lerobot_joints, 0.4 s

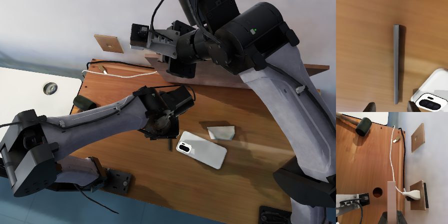R joints 48 124 148 -71 -19 -45, 312 124 310, 17 70 -70, 95 6 29, 9. L joints -45 92 60 -58 3 -59, 186 119 54, -4 -2 -100, 24 -97 1, 36. Camera 54 7 712, 30 17 -94, 22 -97 -11
{"right_j1.pos": 48.0, "right_j2.pos": 124.2, "right_j3.pos": 147.7, "right_j4.pos": -70.6, "right_j5.pos": -19.2, "right_j6.pos": -44.9, "right_grip.pos": 10, "left_j1.pos": -45.2, "left_j2.pos": 92.0, "left_j3.pos": 59.9, "left_j4.pos": -58.0, "left_j5.pos": 3.3, "left_j6.pos": -59.0, "left_grip.pos": 39}

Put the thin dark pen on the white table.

{"right_j1.pos": 48.0, "right_j2.pos": 124.2, "right_j3.pos": 147.7, "right_j4.pos": -70.6, "right_j5.pos": -19.1, "right_j6.pos": -45.0, "right_grip.pos": 6, "left_j1.pos": -45.2, "left_j2.pos": 93.6, "left_j3.pos": 59.9, "left_j4.pos": -55.6, "left_j5.pos": 1.3, "left_j6.pos": -59.8, "left_grip.pos": 39}
